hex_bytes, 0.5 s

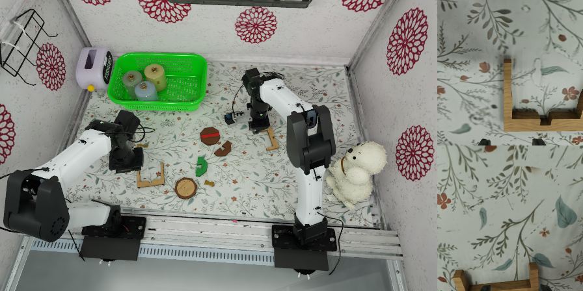R 136 841 530, 0 100 1, -10 -1 99, 34. L -285 838 364, 1 100 1, 99 -1 14, 32. Camera 912, 0 88 48, 100 0 0

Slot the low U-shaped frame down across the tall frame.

6C38D27FE7FA7FF793A537FE7F97FD8057F57FBA65
